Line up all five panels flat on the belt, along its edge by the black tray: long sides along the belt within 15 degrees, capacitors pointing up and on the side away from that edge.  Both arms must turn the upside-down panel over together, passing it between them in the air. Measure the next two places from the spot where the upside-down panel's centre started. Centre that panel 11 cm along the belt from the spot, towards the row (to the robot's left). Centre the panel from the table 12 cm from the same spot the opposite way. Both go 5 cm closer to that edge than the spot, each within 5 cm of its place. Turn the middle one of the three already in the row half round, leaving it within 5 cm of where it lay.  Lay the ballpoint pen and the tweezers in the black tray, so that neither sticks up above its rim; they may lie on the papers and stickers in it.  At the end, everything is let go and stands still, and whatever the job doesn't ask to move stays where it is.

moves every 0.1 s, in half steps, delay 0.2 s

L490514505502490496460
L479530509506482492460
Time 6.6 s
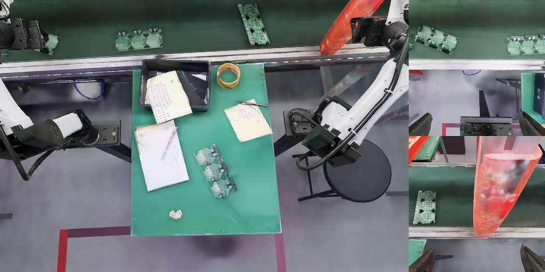C576 R613650364499555584600499502092 L387656349495586551600501508092

L467552516511468487479
L461562516517460483500
L457570520519454477500
L457576522518452473500
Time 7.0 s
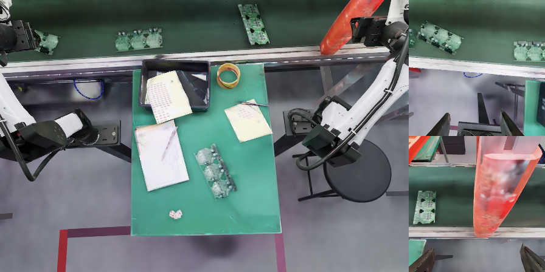C576 R613650364499555584600499502092 L382663352491584553598498519051

L450584531518450471500
L446590539518448469500
L439598549512446467500
L433606558506446464500
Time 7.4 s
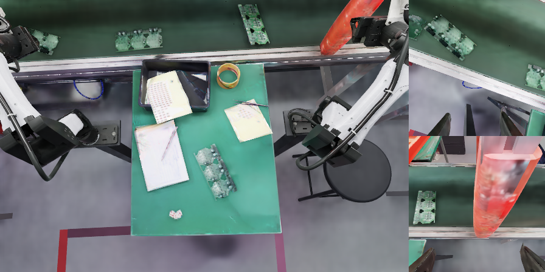C576 R613650364499555584600499502092 L372676358484579559589486543050

L428608566498444464500
L426610566492442466500
L432588562487444475500
L437572557485446483500
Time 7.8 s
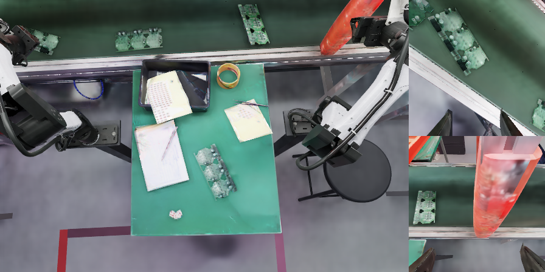C576 R613650364499555584600499502092 L361694370482580557572471563050

L436544563482450497500
L430526570484454507500
L430526566479456513500
L433534558473456515500
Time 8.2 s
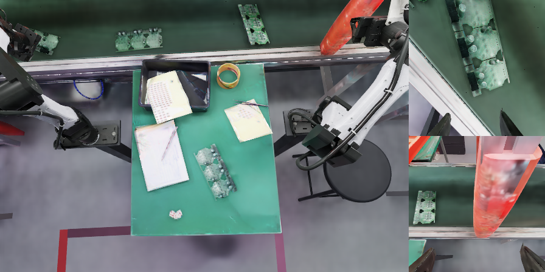C576 R613650364499555584600499502092 L352709380480589541550473583050

L445526545475464515500
L454516534483470517500
L467498520493480516500
L477488513497488514500
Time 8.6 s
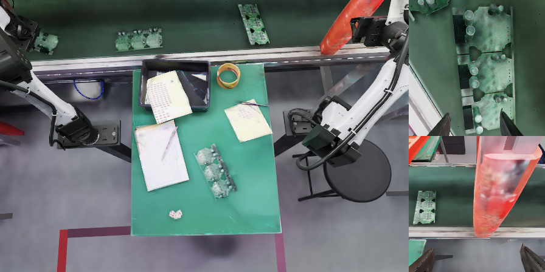C576 R613650364499555584600499502092 L344718388472593523534488593050

L483486509499494510500
L487486511500498508500
L489488511500498506500
L489488511500500506500
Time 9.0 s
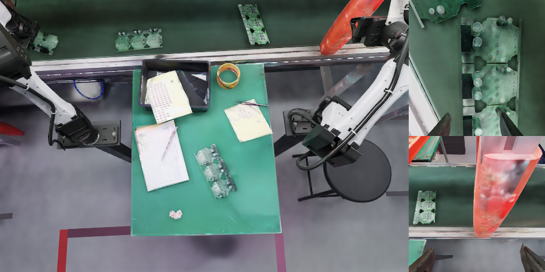C576 R613650364499555584600499502092 L342718389467593519529491595050

L493492510
L498496506
hold
hold
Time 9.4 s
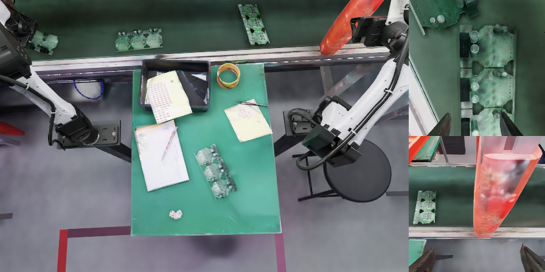C576 R613650364499555584600499502092 L341717390465592519529492595050

hold
hold
L486508499494500502500
L472516498488498501500
L462522496484498503500
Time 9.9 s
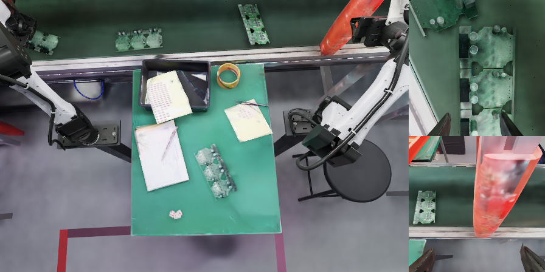C576 R613650364499555584600499502092 L341717390464592518529492595050

L458522494484500503500
L468512490490500503500
L477506487
L485510487496500496500
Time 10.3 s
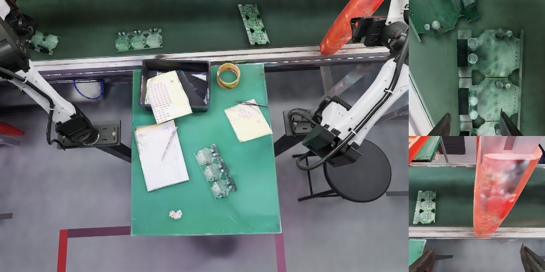C576 R613650364499555584600499502092 L338721391464593511529500596050

L489520489495500490500
L489530489495500484500
L494534494495500482500
L498524500499500484500
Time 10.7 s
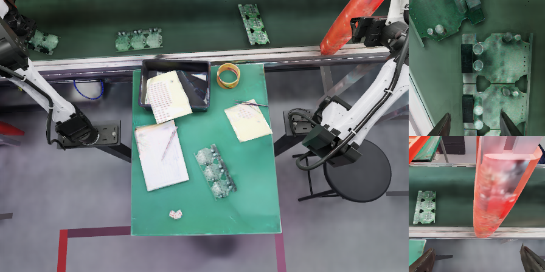C576 R613650364499555584600499502092 L336722390465594507529503596050

L498512508503500490500
L498504508504500492500
L498504502502500494500
L500504498502500494500
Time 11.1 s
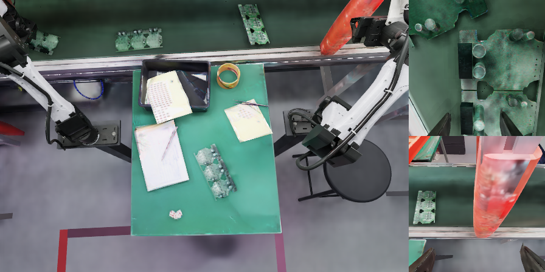C576 R613650364499555584600499502092 L336725391470595505529504596050

L500504498502500494500
L500504496502500494500
L500504496502500494500
L498504496
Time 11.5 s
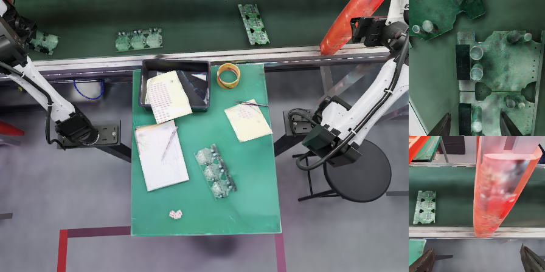C576 R613650364499555584600499502092 L336725391470595505529504596050

L498504496
L498504496
L498502496
L498502496
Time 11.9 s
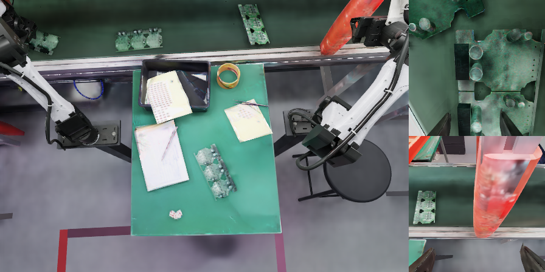C576 R613650364499555584600499502092 L336726391472596506529502596050

L498502496
L498502496
L498502496
L498502498
L498502496
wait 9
L500502498500500500464
L500502498500500500464
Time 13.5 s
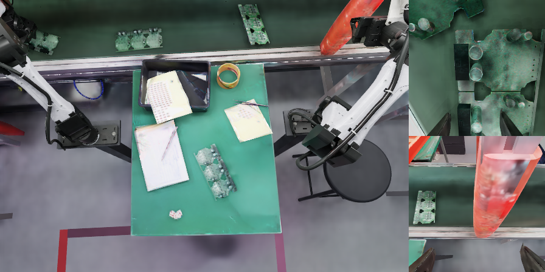C576 R613650364499555584600499502092 L336726391473596507529502596050

L502502498500500500483
L506502502500502500490
L506502502500502500490
L506502502500502500490
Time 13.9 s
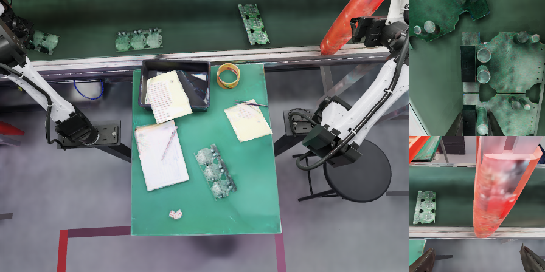C576 R613650364499555584600499502092 L335726390473596506529502596024

R480514503498494502500 L516490505
R462530506494488506500 L526478505
R446546507492486508500 L534476508500510502490
R443552509489488509500 L540474506502516502490
R443556511487490509500 L542474504502542502490
R447560515485494509500 L544476506502566500490
